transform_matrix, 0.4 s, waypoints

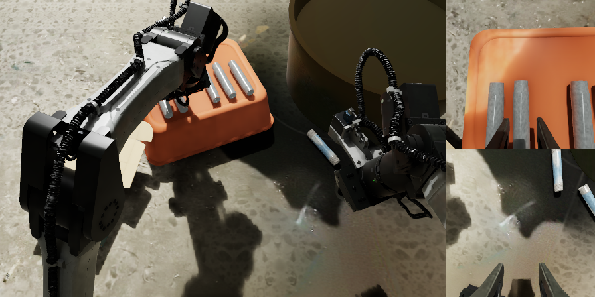R 251 -224 168, 27 9 -96, 38 -93 1, 38. L 507 91 142, 52 21 -82, 36 -93 -1, 29. Camera 0 4 720, 51 -2 -86, -1 -100 1
right matrix: 0.885 0.379 0.269 0.251 0.368 -0.925 0.095 -0.224 0.285 0.015 -0.959 0.168; gripper: 0.038
left matrix: 0.771 0.363 0.524 0.507 0.295 -0.932 0.212 0.091 0.565 -0.009 -0.825 0.142; gripper: 0.029

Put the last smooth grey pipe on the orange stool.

right matrix: 0.885 0.380 0.269 0.251 0.368 -0.925 0.095 -0.224 0.285 0.015 -0.958 0.168; gripper: 0.039
left matrix: 0.774 0.365 0.517 0.481 0.296 -0.931 0.214 0.083 0.560 -0.013 -0.829 0.217; gripper: 0.060
